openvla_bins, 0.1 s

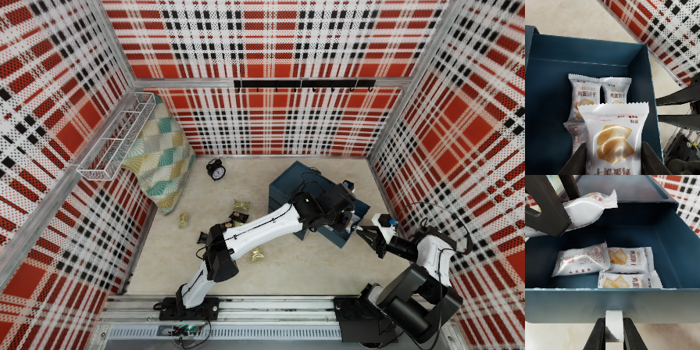R 350 197 756, -69 -24 68, 67 -57 48, 13. L 263 140 723, 60 20 78, 68 39 -62, 40. Camera 895, 0 -64 -77

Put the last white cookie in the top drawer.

128 128 128 128 128 128 0 128 133 134 124 124 133 109
